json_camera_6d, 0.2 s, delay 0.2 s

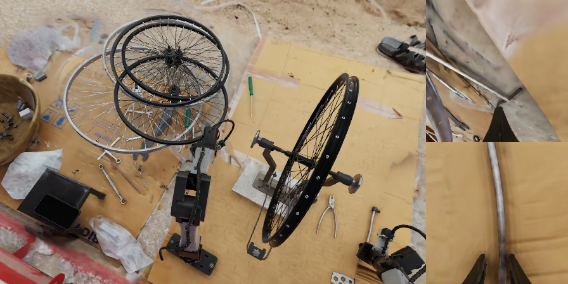R 600 419 938, 21 4 98, 85 49 -20, 27. L -69 63 1080, -28 12 95, 47 88 2, 0. Camera 1040, 0 -41 -91
{"right": {"position": [0.600, 0.419, 0.938], "rotation": [0.484, -0.873, -0.069, 0.851, 0.487, -0.197], "gripper": 0.027}, "left": {"position": [-0.069, 0.063, 1.080], "rotation": [0.838, -0.453, 0.306, 0.468, 0.883, 0.025], "gripper": 0.000}}

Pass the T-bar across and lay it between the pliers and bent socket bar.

{"right": {"position": [0.605, 0.401, 0.907], "rotation": [0.472, -0.877, -0.095, 0.852, 0.481, -0.208], "gripper": 0.028}, "left": {"position": [-0.069, 0.064, 1.081], "rotation": [0.837, -0.451, 0.309, 0.468, 0.883, 0.021], "gripper": 0.000}}
